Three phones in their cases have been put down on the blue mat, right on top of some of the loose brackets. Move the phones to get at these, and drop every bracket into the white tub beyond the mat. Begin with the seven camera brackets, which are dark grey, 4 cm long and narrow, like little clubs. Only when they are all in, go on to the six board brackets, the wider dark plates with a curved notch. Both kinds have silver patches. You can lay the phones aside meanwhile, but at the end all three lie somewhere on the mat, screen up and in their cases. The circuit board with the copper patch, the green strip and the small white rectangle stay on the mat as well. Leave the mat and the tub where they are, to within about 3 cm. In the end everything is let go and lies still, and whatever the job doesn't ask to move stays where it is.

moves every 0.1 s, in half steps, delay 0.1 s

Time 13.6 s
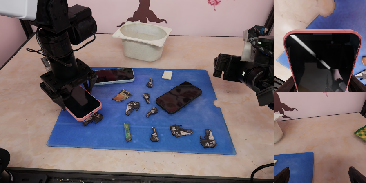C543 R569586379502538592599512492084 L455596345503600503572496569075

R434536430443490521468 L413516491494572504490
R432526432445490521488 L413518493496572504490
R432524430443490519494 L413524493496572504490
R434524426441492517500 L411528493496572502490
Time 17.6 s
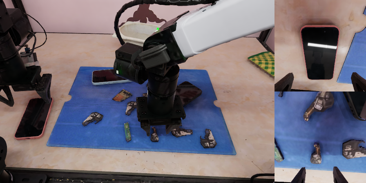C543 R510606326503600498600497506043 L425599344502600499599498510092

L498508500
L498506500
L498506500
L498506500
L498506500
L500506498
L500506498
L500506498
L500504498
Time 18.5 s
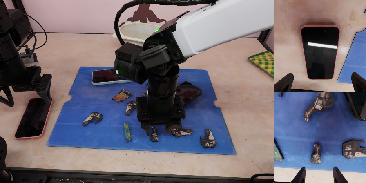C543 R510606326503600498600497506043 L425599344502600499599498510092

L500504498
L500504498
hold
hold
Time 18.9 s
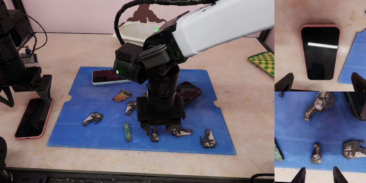C543 R510606326503600498600497506043 L425600344502600498599498510092

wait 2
R498518494500508500500
R493536490500518500500
R495548488500516498500
R503558490498512496500
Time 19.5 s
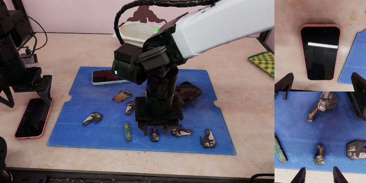C543 R508607326501600499600499502043 L425600344502600498599498510092

R508548494498506496500
R508536498
R508528498
R510526495
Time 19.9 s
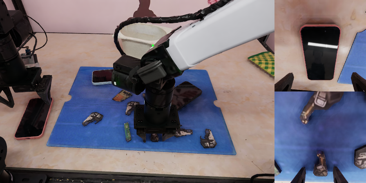C543 R508613326501600498600499499043 L425600344502600498599498510092

R516530493
R516534491
R518538491498502496493
R520540491498502496493
R518542491498502496486
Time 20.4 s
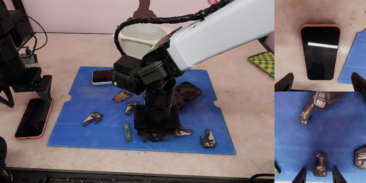C543 R508613326501600499600499499038 L425600344502600498599498510092

R514542491496502496490
R512544491496502496485
R510544491496502496490
R510546491496502496477
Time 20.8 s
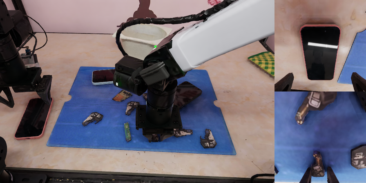C543 R509613326502600500600498499021 L425600344502600498599498510092

R509544489494500496482
R506514492494500496484
R502484494496500496484
R502460496496500496484
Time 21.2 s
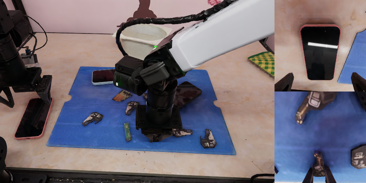C543 R509613326502600500600498498017 L425600344502600498599498510092

R502436496
R508442494
R516454491
R517470489
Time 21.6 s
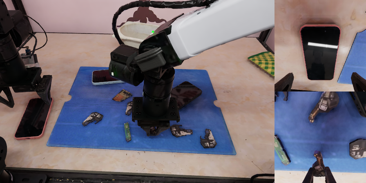C543 R507606326501600499600499498017 L425600344502600498599498510092

R514482491
R510486493
R506486496
R504486498
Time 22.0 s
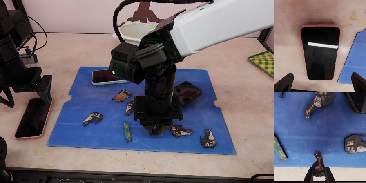C543 R509605326503600498600497498017 L425600344502600498599498510092

R504486498
R502486498
R502490500
R500496500
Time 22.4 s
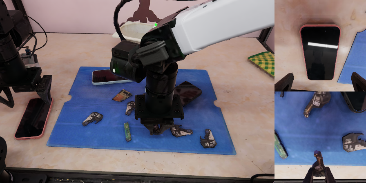C543 R509604325503600498600497498017 L425600344502600498599498510092

hold
hold
hold
R499488526502506504490
R499474554504510508490
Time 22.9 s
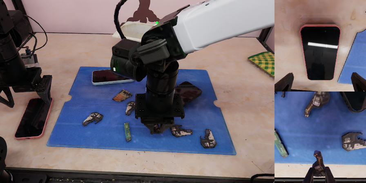C543 R509603325503600498600497498017 L425600344502600498600498510092

R496464574507512510490
R499462588509510510490
R501466584509506510490
R505474580508502508490
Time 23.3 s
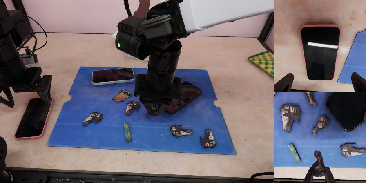C543 R508596337495600502599505490017 L425600344502600498600498510092

R505480582510500505490
R501484584510498505490
R499486586512496505490
R499488590514496505490
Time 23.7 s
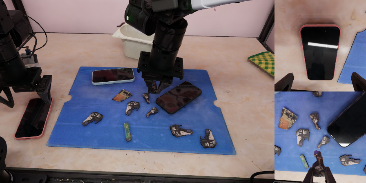C543 R508589349490599509599511488017 L425600344502600498600498510092

R497488592516494507490
R493488597518494507490
R492488601520492507490 L513494511500512500500
R490488605522492507490 L525490521500524500500
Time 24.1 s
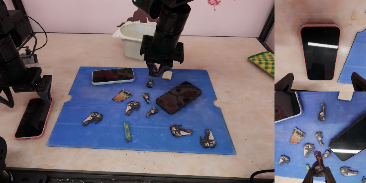C543 R509584362486598516598516488017 L425600344502600498600498510092

R490488607524490507490 L534486532502532500500
R490490609526490507490 L538482542504536500500
R488490613528490506490 L539482544504536500500
R488488613528490506490 L538484542504536500500
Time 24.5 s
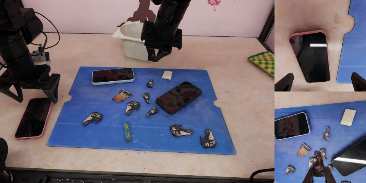C543 R508580375481595524597521492017 L430599347501600497600498494092

R489488617530490506490 L536486540504536500500
R489488619530490504490 L536486538504538500500
R489490619532490504490 L536488538502538500500
R489492619532490502490 L538488540502538498500
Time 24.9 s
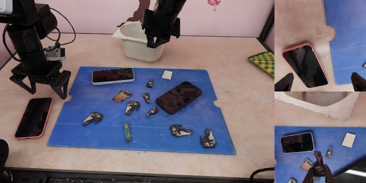C543 R508577390478591534597524498017 L436599352501600497597498476092

R491494619532490502490 L538488540502538498500
R491492623532490502490 L538488538502538498500
R491496625532492500490 L540488536502540498500
R491500625532492500490 L540490536502540498500
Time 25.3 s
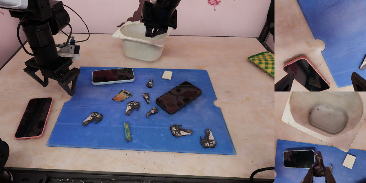C543 R507575404475587543597525504017 L441598358501600497591498458092

R491504621530492500490 L540490536502540498500
R495512618530494498490 L546490541502546498500
R497516618528494498490 L553490547502550498500
R496526608526496499490 L559492551502556498500
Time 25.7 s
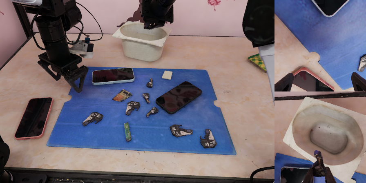C543 R506575419474582551596524510017 L447598363500600497580498440092

R497534596524496499490 L561494553502558498500
R498536572520498499490 L563494553502558498500
R497528558518498501490 L563494554502558500500
R497512548518498501519 L565496554500558500500
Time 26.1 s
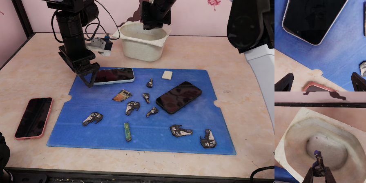C543 R506580428474580555597523513017 L457599371500600498560498420092

R498504542516500501519 L567498554500560500500
R517488525512502501517 L567500554500556500500
R537472510508504500500 L567502552498554500500
R558466491504508498500 L559506545498542500500
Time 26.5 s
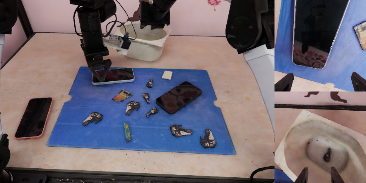C543 R506581429474579556596523514035 L467600381499600498535499406092

R573454476504508498500 L550510535498534500500
R574440470506508498500 L537512524496524500500
R553440483510506501500 L527506516498516500500
R543456490508506500500 L517500509498510498500
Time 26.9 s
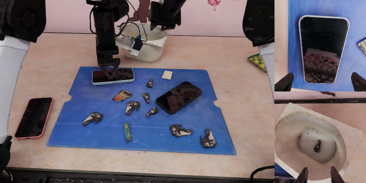C543 R516578424478582553597521509035 L474603387499600498519498402092

R539480490504504498500 L508496500498506498500
R541494486502504498500 L508492500
R541492488502506498500 L508494502
R536482494506504500500 L508494502
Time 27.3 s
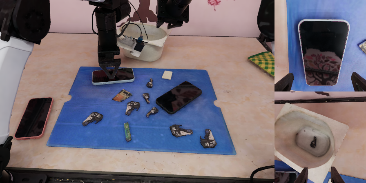C543 R521576420480583552598520506035 L475603387498600497516497401092

R526474501508504500500 L508494502
R524478501508502500500 L508494502
R524482501508502500500 L508498500
R526486499506504500500 L506500498
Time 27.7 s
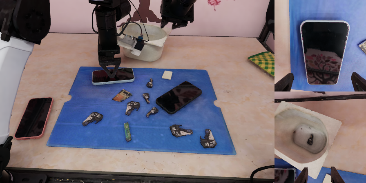C543 R524575418481583552598520504035 L475602388499600498516498401092

R526484501506504500500 L506502498
R518482505508502500500 L504502498
R514484507508502500500
R512486507508502500500
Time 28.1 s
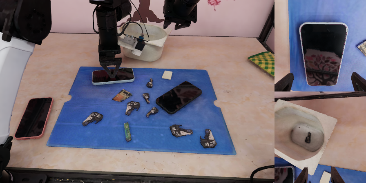C543 R526575417482584551598520503035 L476602388499600497516497401092

R511488509508502500500
R511486509510502499500
R511486509510502499500
R509484512510500501500
R505482516510500501500
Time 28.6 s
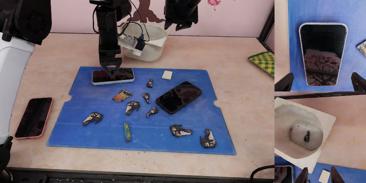C543 R527575416482584551598519503035 L476602387499600497516497401092

R503488514508500502500
R498496508
hold
hold
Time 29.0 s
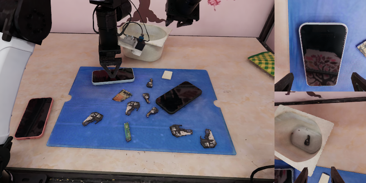C543 R527573418482582555598520503035 L476602387499600497516497401092

hold
R500502498
R500502498
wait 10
L502514500502502500500
L504530500
L502546498
L500550498
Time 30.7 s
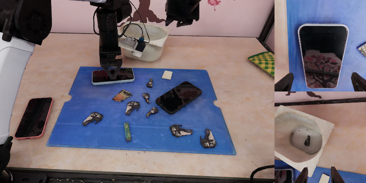C543 R527573418482582555598520504035 L476604387499600497515497401092

L500542500
L500538502
L500536500
L498536498
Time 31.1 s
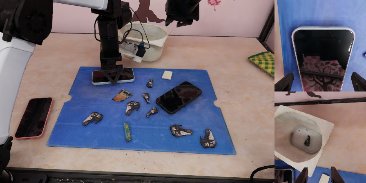C543 R527573418482582555598520503035 L476609387500600498515498401092

L496530496
L496528496
L496528496
L496526494
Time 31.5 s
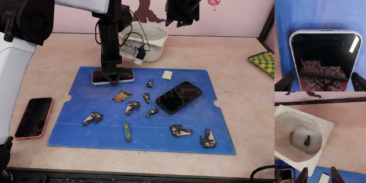C543 R527573418482582555598519503035 L477612388500600499515499401092

L494530492
L493530490
L493526490
L494524492
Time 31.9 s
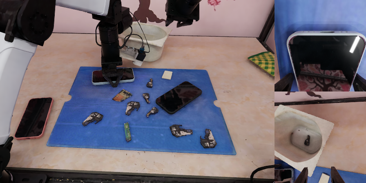C543 R527573418482582555598519503035 L477613388500600499515499401092

L494524492
L494524492
L494524492
L494524492
L494524492
L494524492
L493530490496502504493
L493534488496502504493
L491534490496502504487
L492536492496502504491
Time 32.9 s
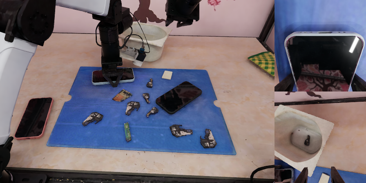C543 R527573418482582555598519503035 L477613387501600498515498401084

L492536492496502504460
L492536492498500504460
L492508494496500504460
L492480496496500504460
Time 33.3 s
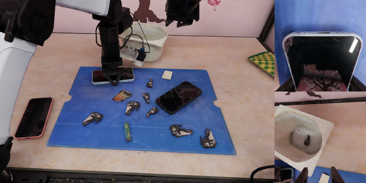C543 R527573418482582555598519503035 L477613387501600498515498401075

L492450496496500504460
L494424498
L492424498
L490436493
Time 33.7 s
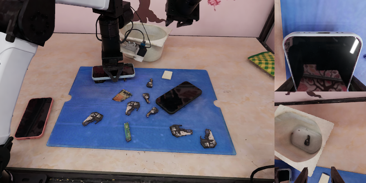C543 R527573418482582555598519503035 L478607389501600498515498401075

L487458489
L487472489
L490478495
L492480498
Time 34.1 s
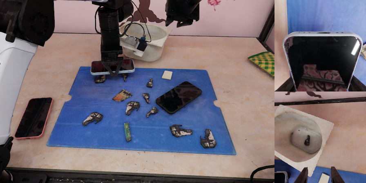C543 R527573418482582555598519503035 L477603387500600496515496401075

L492480500
L494480502
L494480502
L496482502
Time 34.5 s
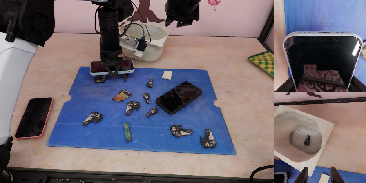C543 R527573418482582555598519503035 L477603387499600495515495401075

L498484502
L498486502
L500486502
L500486502
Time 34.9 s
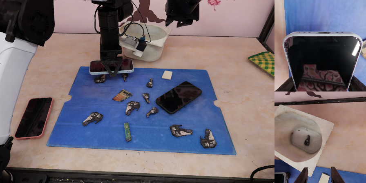C543 R527573418482582555598519503035 L476602387498600496514496401075

L500490502
hold
hold
hold
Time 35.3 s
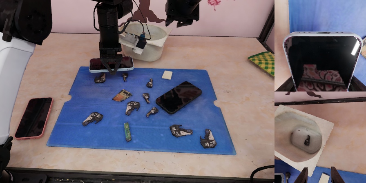C543 R527573418482582555598519503035 L477600387499600497514497401075

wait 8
L500504500
R489508475494496498500 L487500475500486500490
R475514447488492497500 L473496451500470500490
R470526428480490493500 L460500432500456500490
R461528416478488493500 L462496436504444498490
R461530416473488491507 L467504446506440498490
